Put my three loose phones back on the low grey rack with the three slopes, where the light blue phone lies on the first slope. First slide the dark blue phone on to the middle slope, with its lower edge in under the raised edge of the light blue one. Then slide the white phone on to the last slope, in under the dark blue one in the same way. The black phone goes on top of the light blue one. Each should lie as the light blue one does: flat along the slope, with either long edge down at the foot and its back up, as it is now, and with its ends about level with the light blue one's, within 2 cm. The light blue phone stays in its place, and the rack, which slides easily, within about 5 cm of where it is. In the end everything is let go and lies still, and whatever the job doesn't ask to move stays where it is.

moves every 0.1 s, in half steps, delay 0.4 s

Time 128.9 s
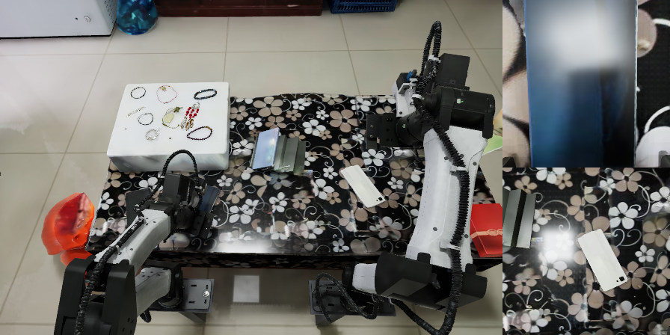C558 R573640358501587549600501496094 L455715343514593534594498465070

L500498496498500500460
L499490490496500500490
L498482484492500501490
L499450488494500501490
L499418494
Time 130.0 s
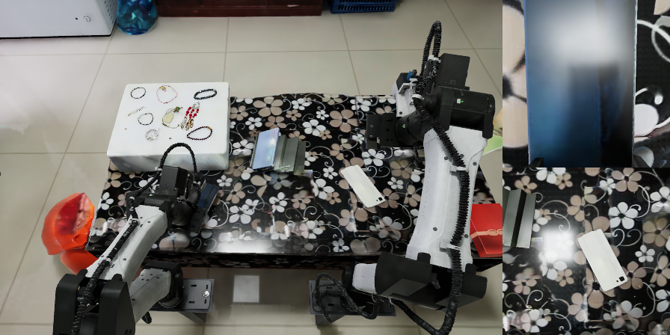C558 R573640358501587549600501496094 L456706341515594531594497465052

L579452559513484476490
L591446572515484472490
L574448568517486476490
L577446572517486474490
L583446573515488472490
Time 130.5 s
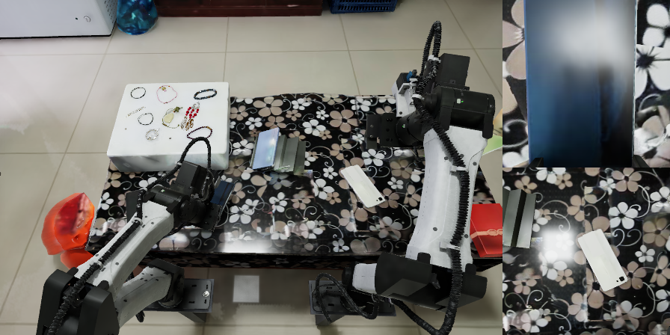C558 R573640358501587549600501496094 L470701340522594528593488465052

L598446577514490468490
L585448569515492472490
L587446570515494470490
L593444572513494470490
L604444578510494469490
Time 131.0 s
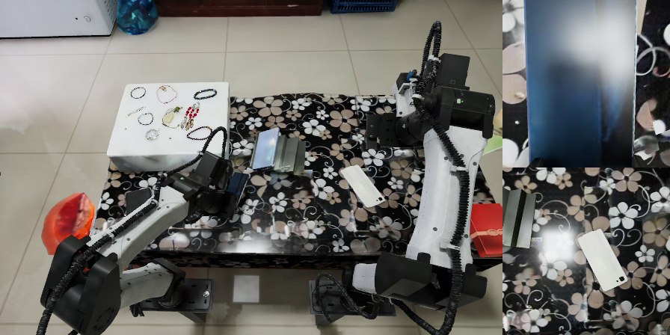C558 R573640358501587549600501496094 L481698346528592528594481470052

L586448566513496472490
L586448566513496470490
L591448568511496471490
L606446576509498471490
L590448566511498473490
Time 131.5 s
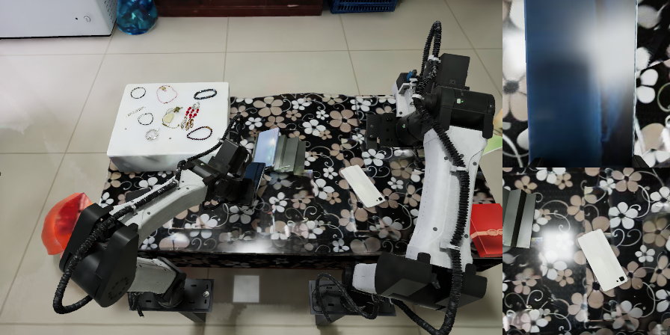C558 R573640358501587549600501496094 L494696353535590527592472474052

L590446566511498473490
L590448566509498473490
L605450572507498473490
L586454560509500475490
L584460563507500475490
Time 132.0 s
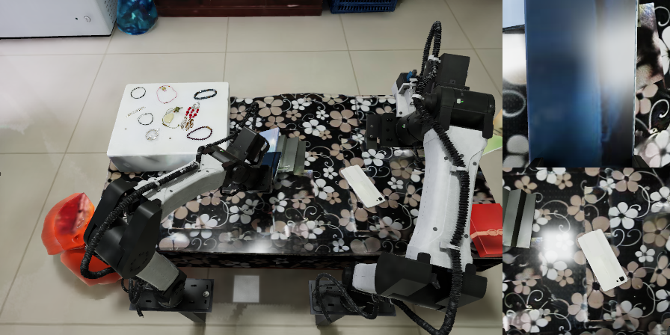C558 R573640358501587549600501496094 L506694360542587526590463476052

L580466565507500475490
L576468566507500477490
L550486552510500479490
L529494543510502481490
L519500542512502482490
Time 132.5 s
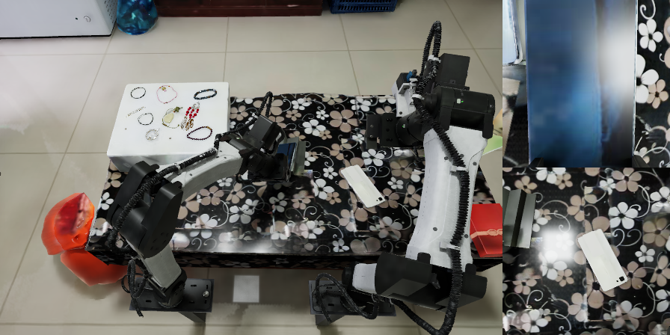C558 R573640358501587549600501496094 L518692368548585524588457479052

L513508541512502484490
L508508537511500489490
L504506536511500489490
L506502536513502488490
L504502534513502488490
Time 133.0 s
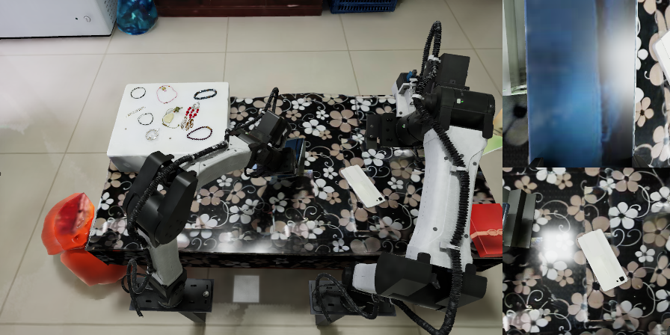C558 R573640358501587549600501496094 L524694372552582523585451480052

L502502534513502490490
L501502528511502493490
L501502524509502495490
L503498524509504495490
L505496526509504495490
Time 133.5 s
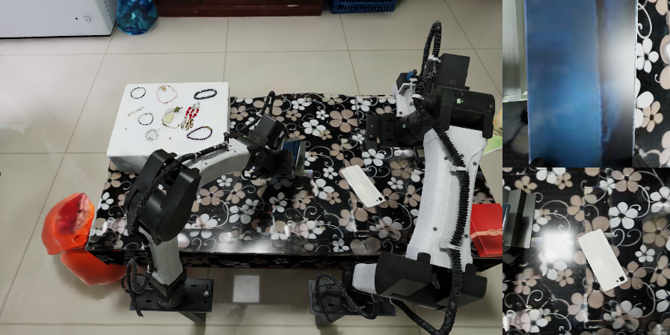C558 R573640358501587549600501496094 L522698373552582523585451482052

L505496526509504495490
L505494526509502493490
L505494526509502493490
L505492526509502493490
L505492526509502493490
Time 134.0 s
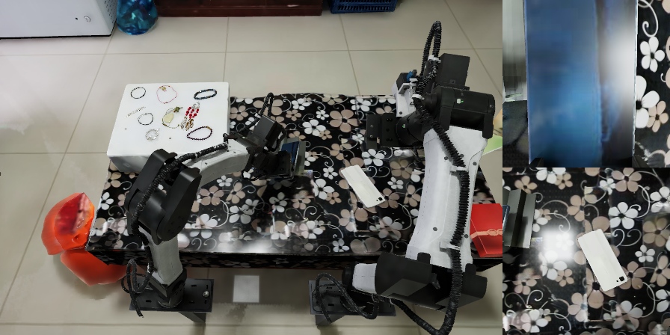C558 R573640358501587549600501496094 L522699373552583522585451481052

L505492526509502493490
L505492526509502493490
L505492526509502493490
L507492523509502493490
L508494517507502495490
L509492509505502495490
L507494507
L507494505
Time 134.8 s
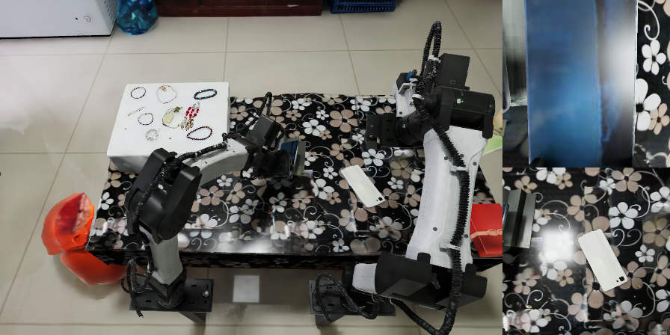C558 R573640358501587549600501496094 L521699374553582523585451481052

L507496505
L507496505
L505496505
L505496505
L505496505
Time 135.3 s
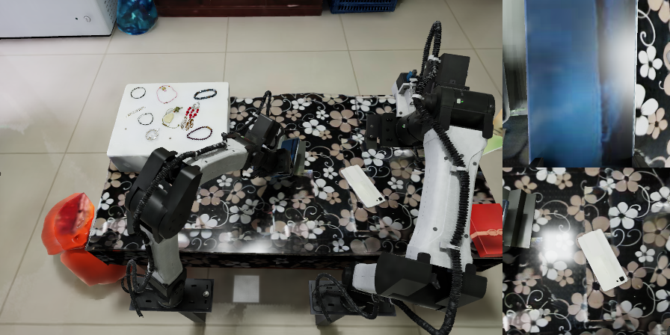C558 R573640358501587549600501496094 L522699375554581524584450480052

L505496505
L505496505
L504496504
L504496504
L502496502
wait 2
L500508504
L499518506
L497528508
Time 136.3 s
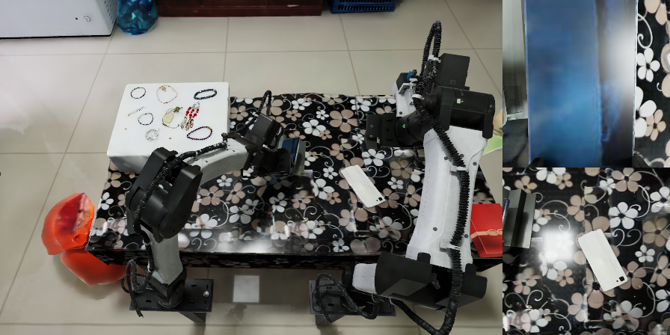C558 R573640358501587549600501496094 L522698376554580525584449479052

L493534505500498498490
L490536503
L492532503
L491526507
L489524507
L477524507
L466526506
